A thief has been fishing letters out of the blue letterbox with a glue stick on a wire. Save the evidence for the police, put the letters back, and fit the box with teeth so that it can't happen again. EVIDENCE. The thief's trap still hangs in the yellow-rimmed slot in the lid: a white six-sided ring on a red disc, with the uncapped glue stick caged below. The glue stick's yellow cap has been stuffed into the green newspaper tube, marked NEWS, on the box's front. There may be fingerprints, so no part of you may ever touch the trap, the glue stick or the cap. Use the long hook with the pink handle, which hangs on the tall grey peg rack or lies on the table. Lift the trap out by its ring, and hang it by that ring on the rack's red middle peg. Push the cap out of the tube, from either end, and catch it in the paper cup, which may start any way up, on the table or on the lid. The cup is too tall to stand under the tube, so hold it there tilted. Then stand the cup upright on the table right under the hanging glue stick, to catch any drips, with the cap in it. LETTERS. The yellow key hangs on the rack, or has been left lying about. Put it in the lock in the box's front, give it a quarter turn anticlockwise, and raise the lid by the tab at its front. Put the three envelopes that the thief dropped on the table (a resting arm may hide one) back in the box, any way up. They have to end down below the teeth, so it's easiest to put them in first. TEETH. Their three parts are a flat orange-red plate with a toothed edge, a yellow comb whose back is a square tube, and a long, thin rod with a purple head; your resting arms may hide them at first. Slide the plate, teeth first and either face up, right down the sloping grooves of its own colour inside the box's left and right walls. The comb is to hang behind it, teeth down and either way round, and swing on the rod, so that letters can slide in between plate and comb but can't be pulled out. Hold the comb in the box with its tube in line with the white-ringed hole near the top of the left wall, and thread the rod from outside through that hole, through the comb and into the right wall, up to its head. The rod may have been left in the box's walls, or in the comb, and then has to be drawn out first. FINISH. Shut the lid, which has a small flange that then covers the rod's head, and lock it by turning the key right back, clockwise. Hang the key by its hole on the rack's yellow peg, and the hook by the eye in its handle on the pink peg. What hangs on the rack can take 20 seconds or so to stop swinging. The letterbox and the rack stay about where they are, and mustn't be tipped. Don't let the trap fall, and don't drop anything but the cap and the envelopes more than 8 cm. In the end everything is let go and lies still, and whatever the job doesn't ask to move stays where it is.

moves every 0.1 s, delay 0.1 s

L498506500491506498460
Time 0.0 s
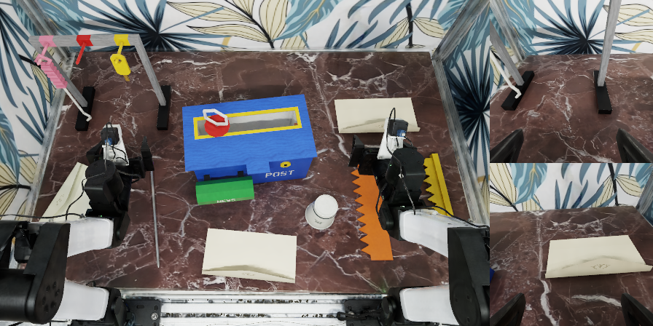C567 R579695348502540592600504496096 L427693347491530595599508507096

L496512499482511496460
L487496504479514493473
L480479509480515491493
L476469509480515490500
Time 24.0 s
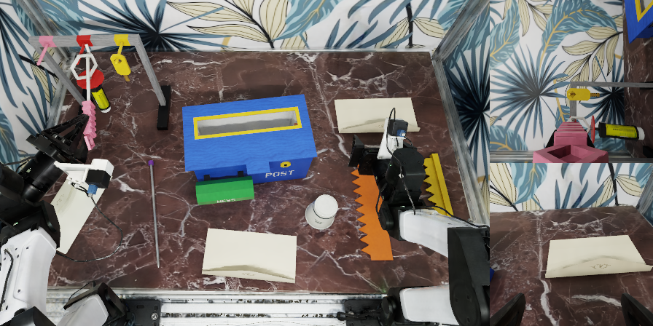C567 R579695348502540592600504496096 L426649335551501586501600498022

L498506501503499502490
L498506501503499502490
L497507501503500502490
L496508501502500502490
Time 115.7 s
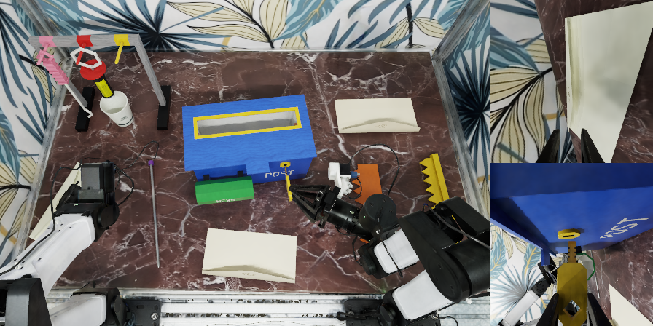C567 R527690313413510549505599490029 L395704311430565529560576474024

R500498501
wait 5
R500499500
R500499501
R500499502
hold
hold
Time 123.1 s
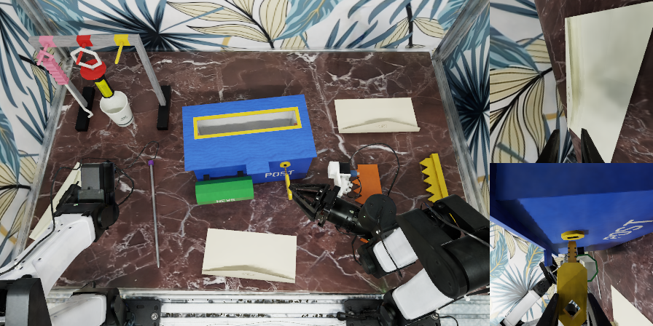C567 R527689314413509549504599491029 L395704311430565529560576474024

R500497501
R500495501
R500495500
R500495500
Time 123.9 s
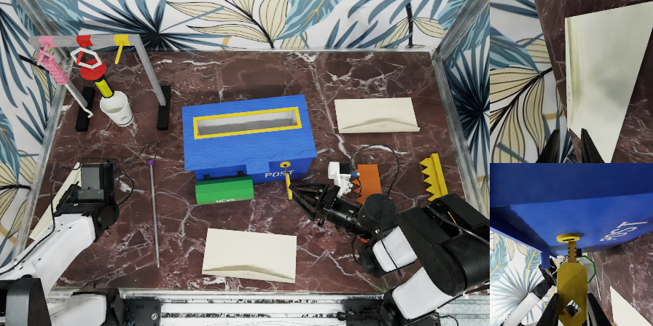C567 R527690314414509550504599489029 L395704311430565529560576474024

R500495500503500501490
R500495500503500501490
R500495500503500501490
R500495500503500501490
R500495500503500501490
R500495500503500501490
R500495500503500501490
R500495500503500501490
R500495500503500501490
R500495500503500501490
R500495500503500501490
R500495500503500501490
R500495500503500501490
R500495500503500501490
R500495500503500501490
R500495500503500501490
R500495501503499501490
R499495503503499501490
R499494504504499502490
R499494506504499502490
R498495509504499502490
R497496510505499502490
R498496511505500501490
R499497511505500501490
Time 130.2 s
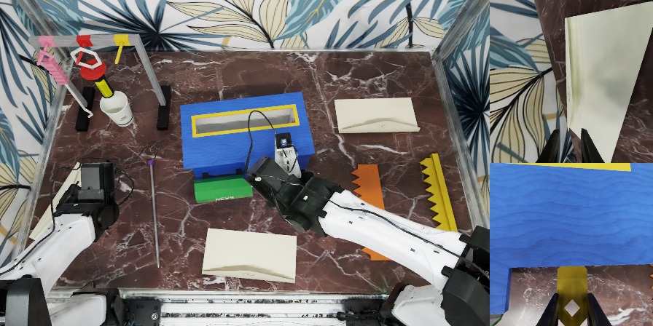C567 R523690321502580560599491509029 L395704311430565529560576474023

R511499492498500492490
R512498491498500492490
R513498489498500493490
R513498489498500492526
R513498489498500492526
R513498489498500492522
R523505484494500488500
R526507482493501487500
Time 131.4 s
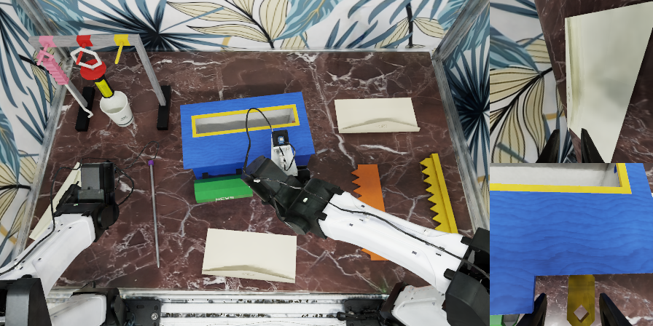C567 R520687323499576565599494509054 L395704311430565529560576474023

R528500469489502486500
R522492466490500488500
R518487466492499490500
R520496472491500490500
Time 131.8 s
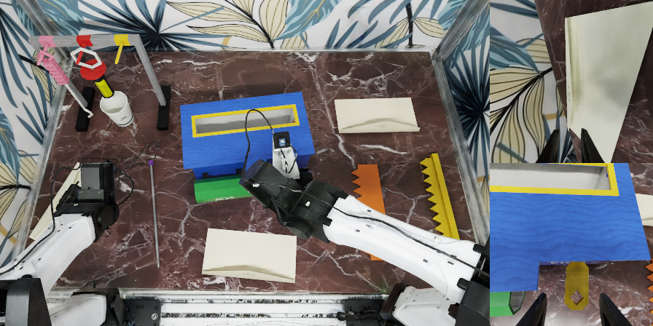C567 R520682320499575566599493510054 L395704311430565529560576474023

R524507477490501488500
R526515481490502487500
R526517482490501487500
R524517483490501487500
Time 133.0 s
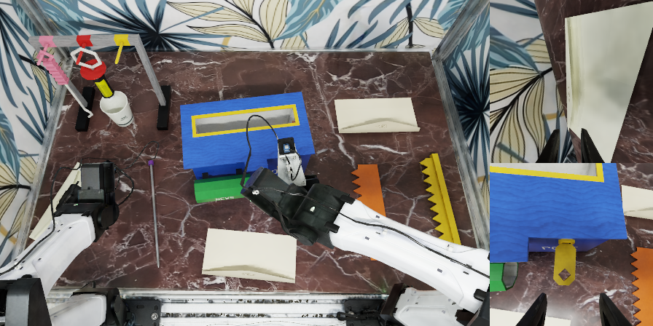C567 R525681314505579561599486509054 L395704311430565529560576474023

R502504497
R501502499
hold
hold
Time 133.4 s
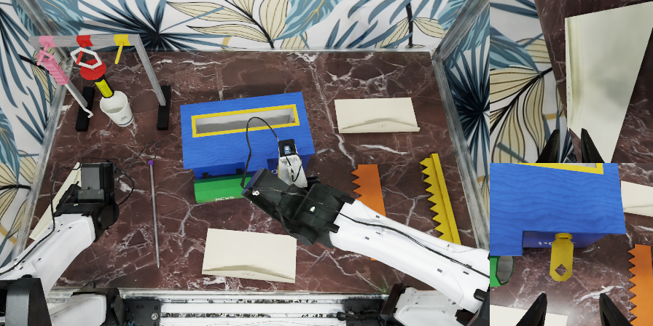C567 R526682313507580559598485510054 L395704311430565529560576474023

hold
R479490504510500507521
R457479508519500513521
R445475507521499516511
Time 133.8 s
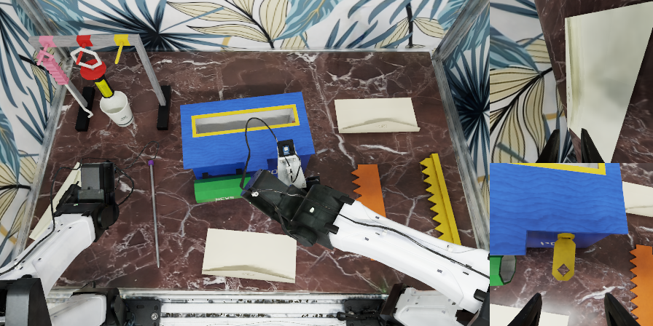C567 R523681313504579562598486511069 L395704311430565529560576474023

R445476507520499517500
R463480509514502513500
R478481511511503511500
R489483511508504508500
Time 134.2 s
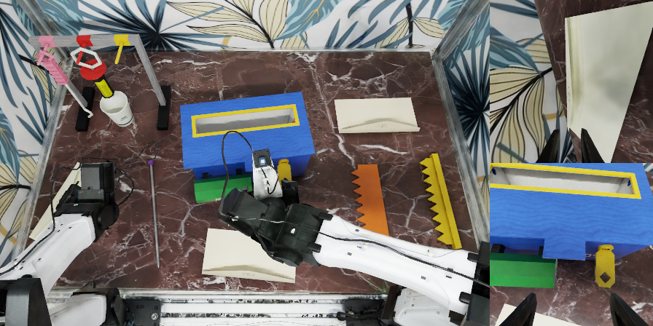C567 R510678312493570571599494515074 L395704311430565529560576474023

R493487509506504506500
R494488508505503505500
R495489507505503504500
R495491506504502504500
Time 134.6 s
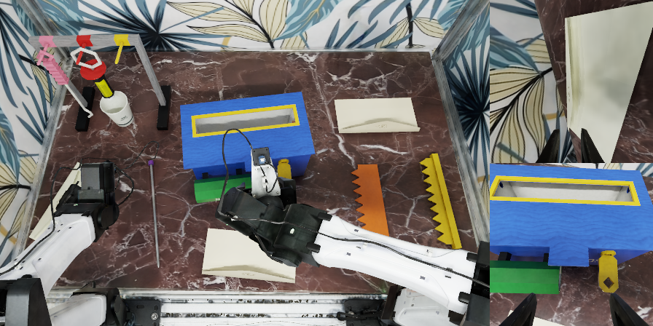C567 R509676313492567574599497514074 L395704311430565529560576474023

R496494504502502503500
R498497502
hold
hold
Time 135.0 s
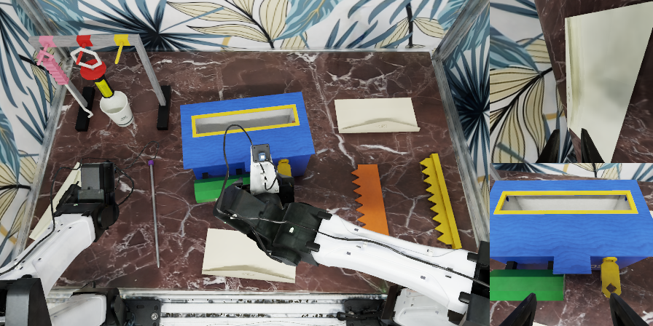C567 R508674314491564576599500511074 L395704311430565529560576474023

R501502499
R501502499
R501502499
R501502499
R501502499
R501502499
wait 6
R495508511501498501500
R489514523502497502500
R491523528501498501500
R497528528500499499500
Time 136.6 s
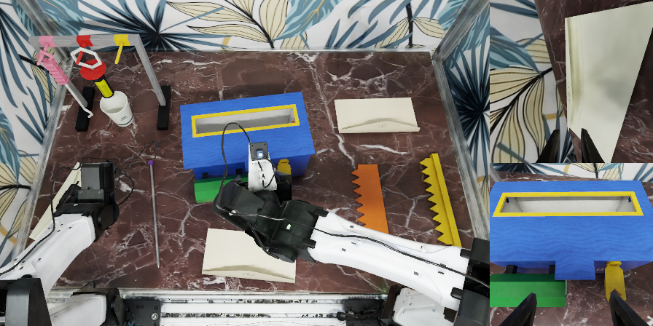C567 R507676318491564576599500511074 L395704311430565529560576474023

R497518517
R496508508
R494500503501497502500
R495500501
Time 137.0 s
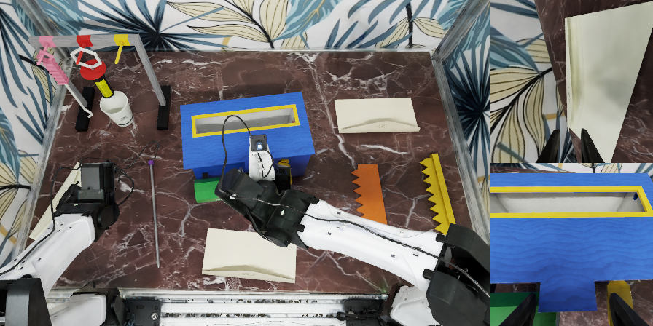C567 R507682323494565576600498509074 L395704311430565529560576474023

R497501501500498501495
R497501501500498501495
R498501500500498500495
R499501500500499500495
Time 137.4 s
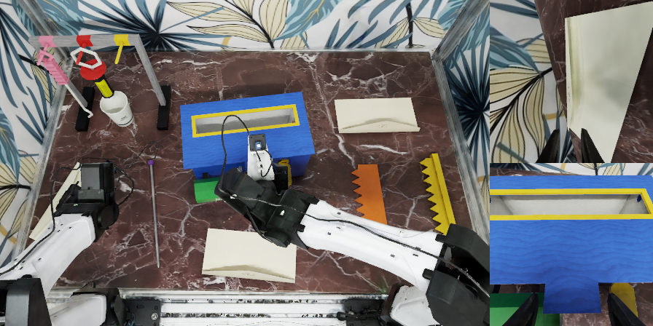C567 R506682324492564576599499511070 L395704311430565529560576474023

R500501500500499500495
R500500500500500500495
R500500500500500500495
R500499500500500500495
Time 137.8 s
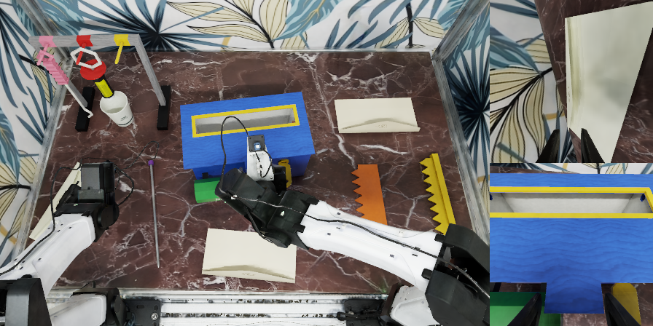C567 R506683324491565576599499512063 L395704311430565529560576474023

R501499500500500500495
R500499500500500500495
R500499500500500500495
R500499500500500500495
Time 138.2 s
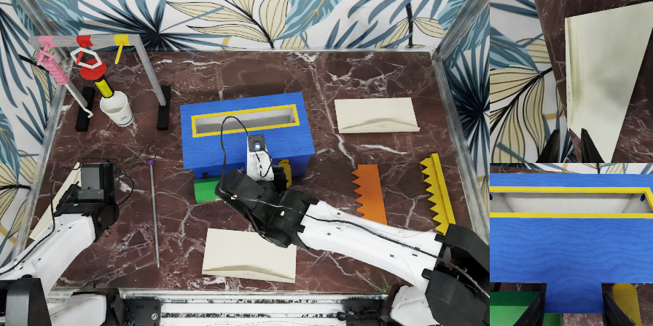C567 R506683324491565576599499512056 L395704311430565529560576474023

R501499500500500500495
R500499500500500500495
R500499500500500500495
R500499500500500501495
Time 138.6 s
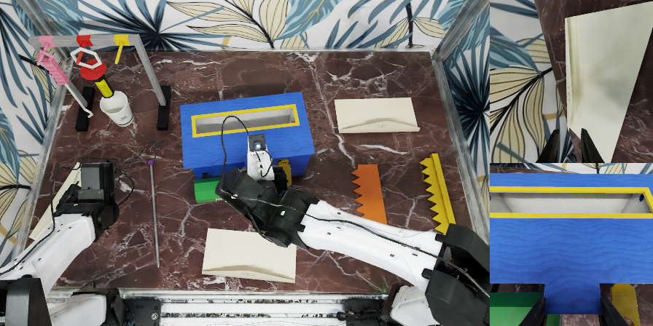C567 R507683324492565576599499512050 L395704311430565529560576474023

R500499500500500501495
R500499500500500501495
R499499500500500501508
hold
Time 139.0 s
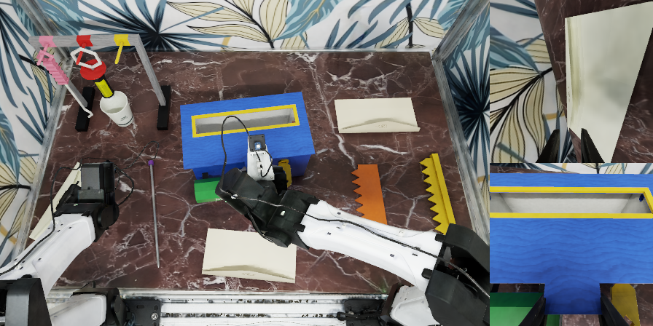C567 R507683324492565576599499512050 L395704311430565529560576474023

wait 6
R502487500502500499500
R505474501503500497500
R505459505505500498500
R504444509508500498500
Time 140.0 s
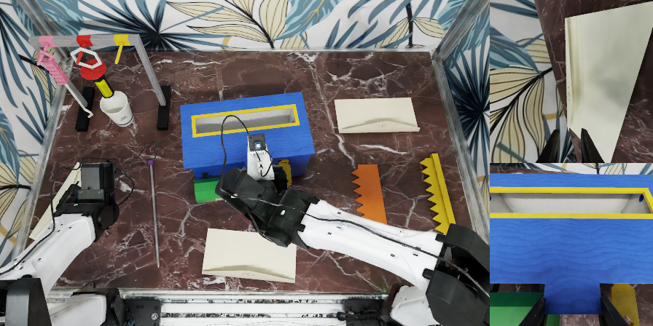C567 R507681324492565576599499512050 L395704311430565529560576474023

R502437514510500499500
R501435519511500499500
R499437525512500499500
R497438529513500499500
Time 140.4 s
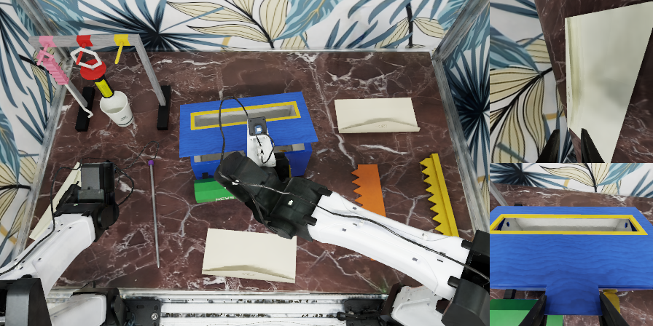C567 R506667327491561579599499512050 L395704311430565529560576474023

R495441532513499500500
R494447535512499499500
R494454538511499498500
R492456541511499499500
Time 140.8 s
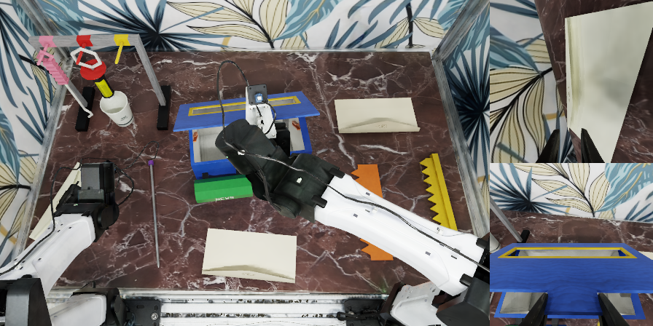C567 R505651336489553584599501513050 L395704311430565529560576474023

R490460544511499500500
R490464546511499500500
R489468549512499500500
R489472550511499501500
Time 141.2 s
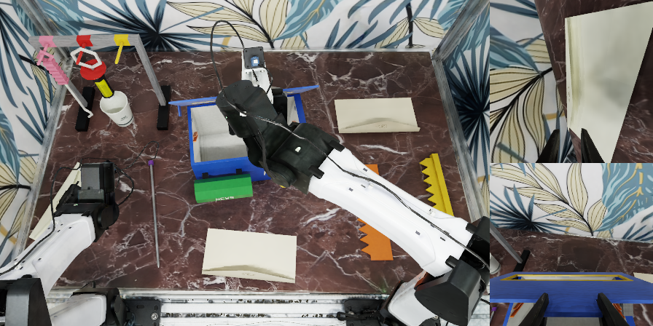C567 R504641349489546588599500512050 L395704311430565529560576474023

R488477552511499501500
R488481553511498501500
R488486553511498501500
R487490554511499502500
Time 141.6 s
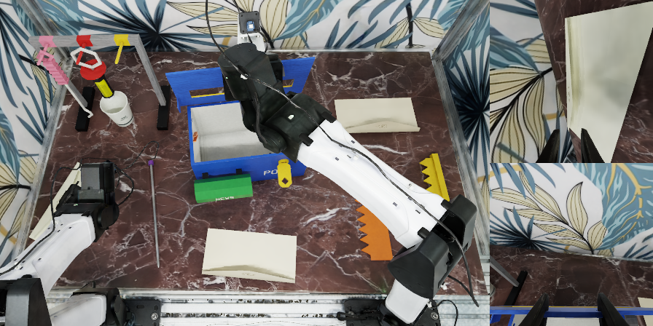C567 R502635364489538592599500512050 L395704311430565529560576474023

R487496554511499502500
R488500553511499502500
R488506551511499502500
R489510550511499502500
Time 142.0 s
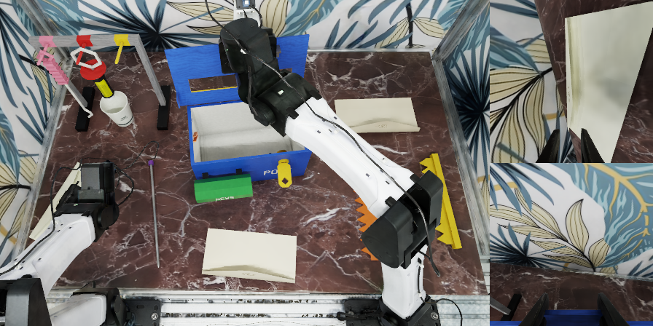C567 R500635380489530595599500512050 L395704311430565529560576474023

R490517546508500501500
R492522541506500500500
R494517527504500500500
R496512515
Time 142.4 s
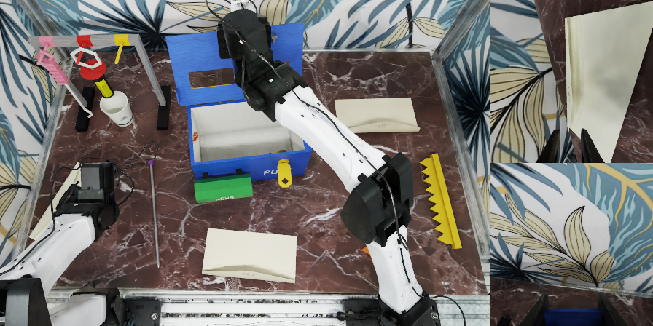C567 R498640394490523597599500511050 L395704311430565529560576474023

R497507507
R497507506
R497507506501500500514
R497507506501500500512
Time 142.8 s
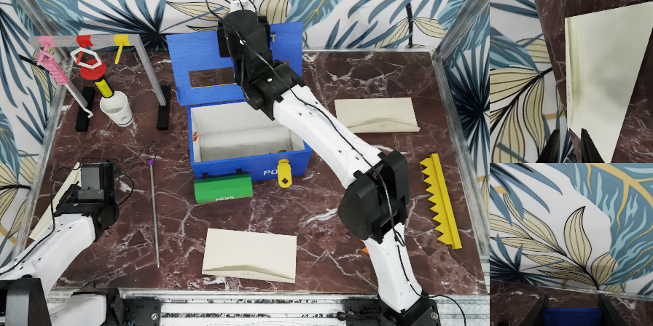C567 R498641395489522597599500511053 L395704311430565529560576474023

R498506505500500500507
R499504503
hold
R501497500
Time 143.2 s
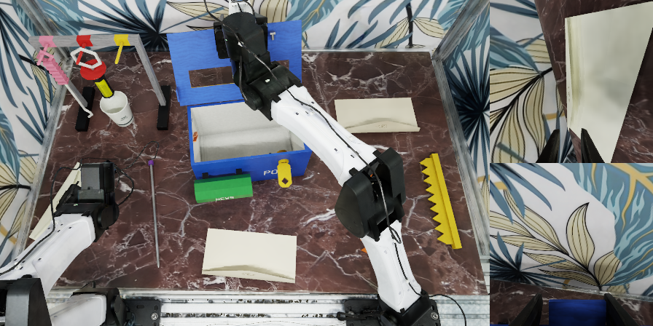C567 R497644396488522597599500512062 L395704311430565529560576474023

R501497500
hold
hold
R501503500
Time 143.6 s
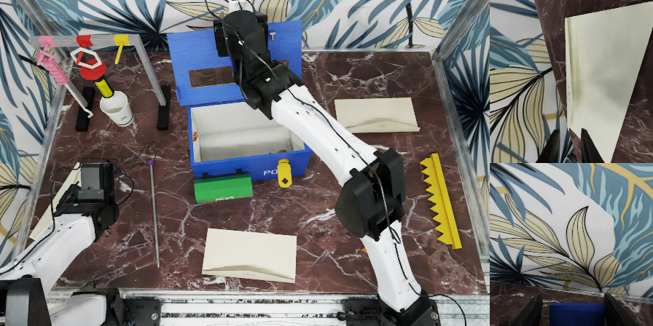C567 R497642396488521597599501512062 L395704311430565529560576474023

R501503500
R500503500
R500503500
R500503500
R500503500
hold
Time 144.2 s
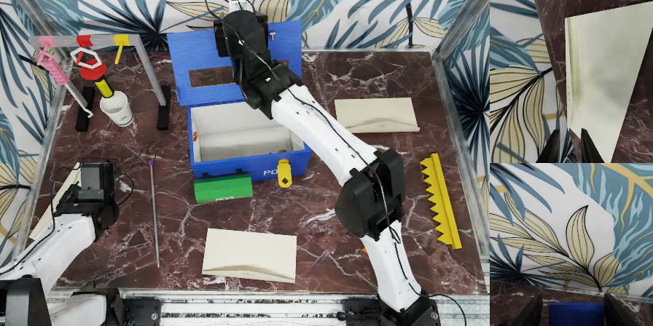C567 R497642396488521597599500512062 L395704311430565529560576474023

hold
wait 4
R500500500500500500512 L488507515504502501500
R500500500500500500512 L475514529507505502500
R501499500501501500507 L468528521503502501500
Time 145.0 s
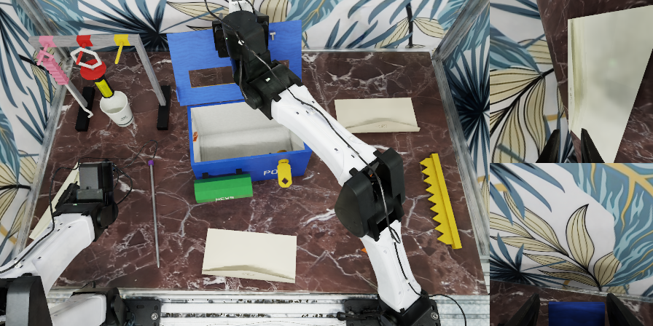C567 R497643396488522597599500512074 L392706313429564530560577476023

R501498500 L470534511498501500500
R503494489502501501500 L483521509
R504492479 L493509509502503500500
R508490459500500501500 L500500509503504500500
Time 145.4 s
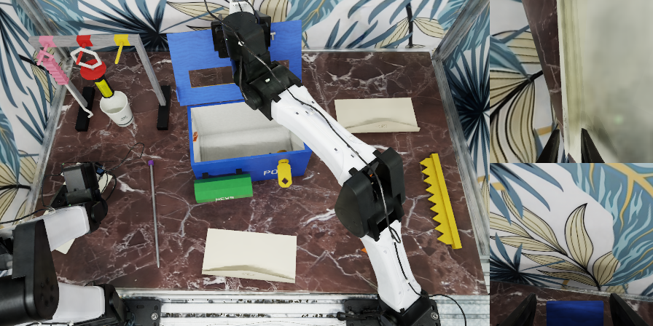C567 R498644396489521597599500511074 L384714313429565525560576474023

R512487442497500500500 L501501506502503499500
R517491427492496498500 L501502503
R522491420488494498500 L501503502
R534490419486492499500 L501503501500501499476
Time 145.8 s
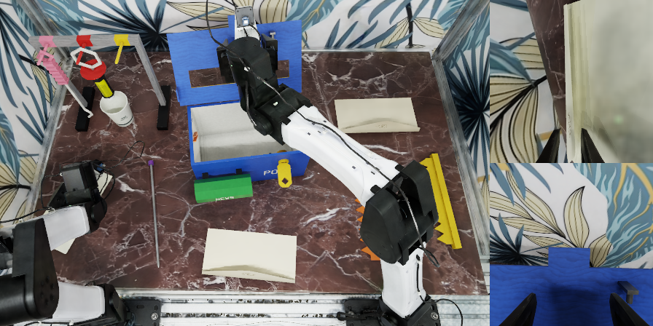C567 R502648380489529595599495513074 L384714315429565529560576475023

R540490420484491500500 L501503499499501500476
R542498420482490500500 L500502499499501500492
R541507421480489499500 L501503497497501498500
R542516421479489498500 L500502497497501498500
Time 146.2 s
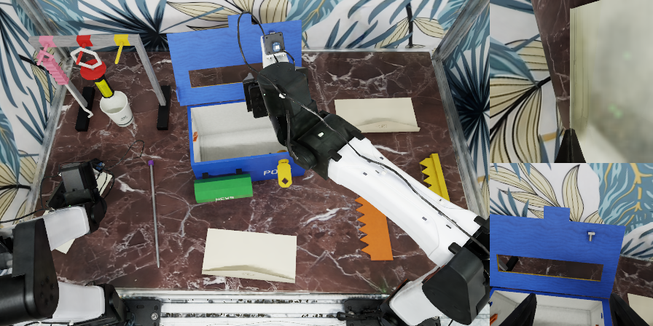C567 R516644353482545588597495522074 L383713316428563530558578476001

R544521421478489497500 L499500497497501498500
R545522420477489498500 L499499494495500497499
R546521420478489498500 L500499491493500497499
R547522420478489498500 L502487488491500497499
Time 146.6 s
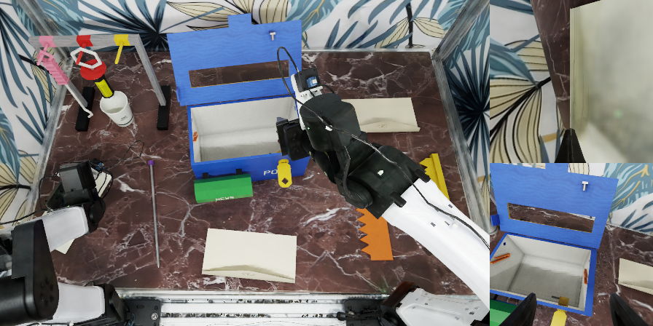C567 R527647333476559577595497532074 L383713316429564530559577475001

R547524419478489498500 L503475484490500497499
R544524422480490498500 L500449494497500499499
R542523425481490497500 L497429507504499501499
R533518441486493498500 L497445508504499502499
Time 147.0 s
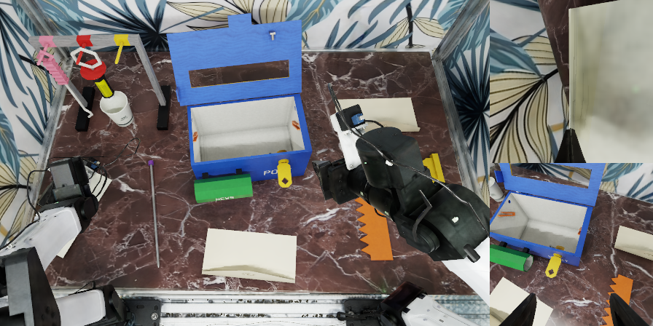C567 R542650312471571565592503538074 L383703315431566528560575472001

R526513456491495499500 L499472501
R514512471494496500500 L502497492495499499499
R506511481495497500500 L502502492495499499499
R501509488496497500500 L501498496
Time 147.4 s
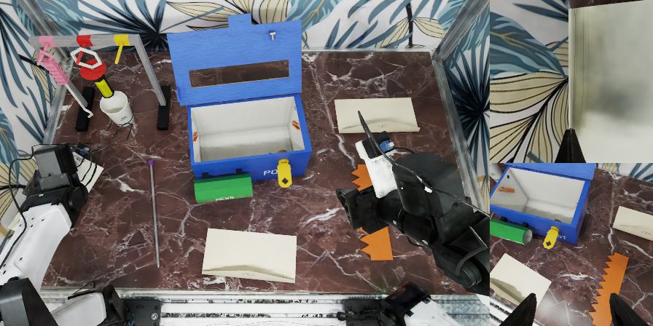C567 R550652301470575559592505540074 L383693317430565530560576475001

R500507491497497500500 L500497498
R500506492498498500500 L500495500
R501505492 L499494501
R501505494 L499494502
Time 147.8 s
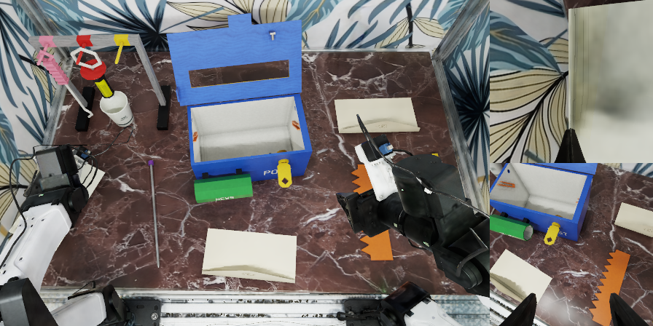C567 R550653300470576557591505541074 L383694315431566528560575472001

R501502496 L499494503
R500500497 L499495502
L499496501
L499497500
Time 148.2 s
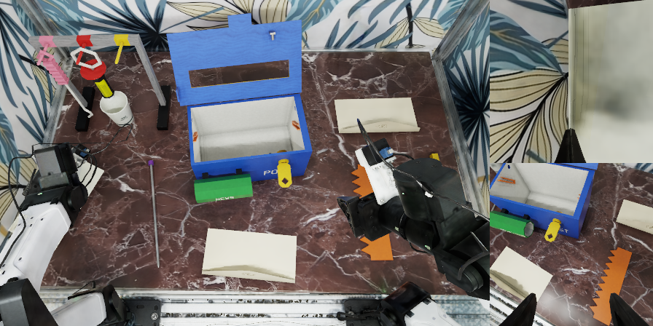C567 R551654299470577557591505541074 L383693316430566529560575474001

hold
hold
hold
hold
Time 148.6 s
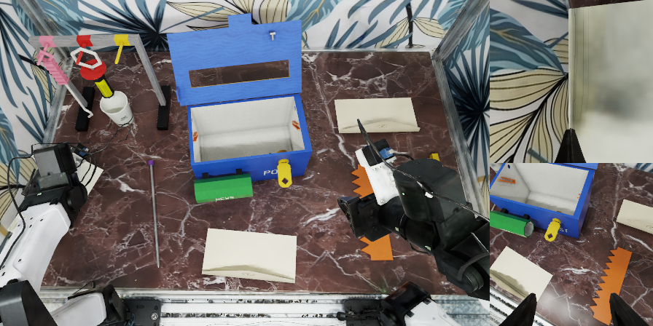C567 R551654299470577556591505541074 L383693316430565529560576474001

hold
L515494502498505498499
L531488505496510496499
L548474514497517495499
L557465520498520494499
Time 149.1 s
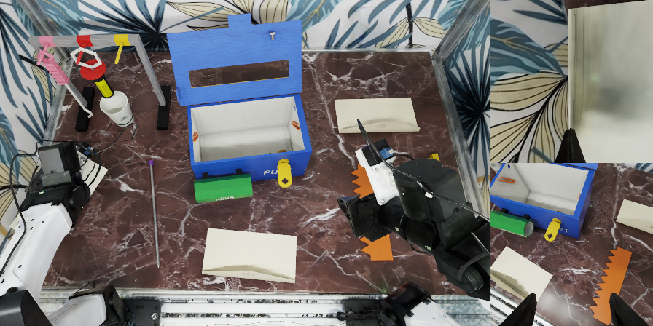C567 R551654299470577556591505541074 L388689318432566533559575470001

L561463521498522494499
L563465521498522493499
L565468520497522494499
L565469520498521495499
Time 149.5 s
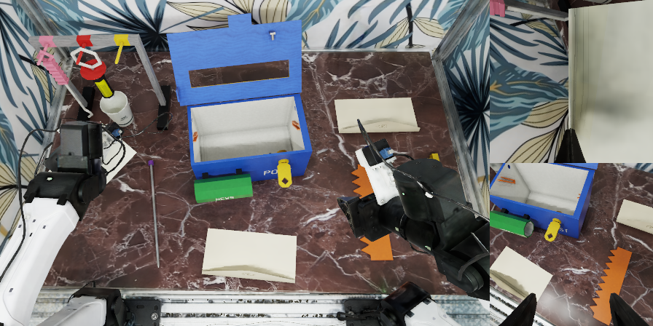C567 R551654299470577556591505541074 L408673327445565551552575460001

L567472521498521497499
L568476522497520499499
L570480522497519501499
L570481522499518503499
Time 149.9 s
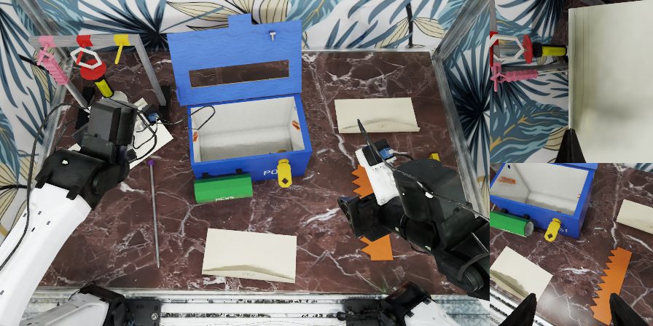C567 R551654299470577556591505541074 L431659336461564566543576452001

L570483521501517505499
L571485522502516507499
L573487523504515509499
L574488524505515510499
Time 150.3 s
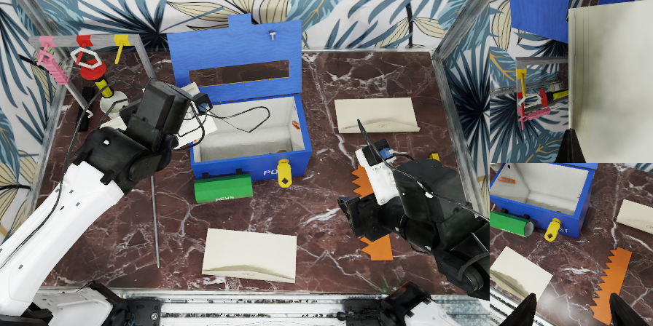C567 R551654299470577556591505541074 L457651343474560575531579447001

L576491524507514510499
L578490526509514509499
L579498526510513507499
L579505525511513506499
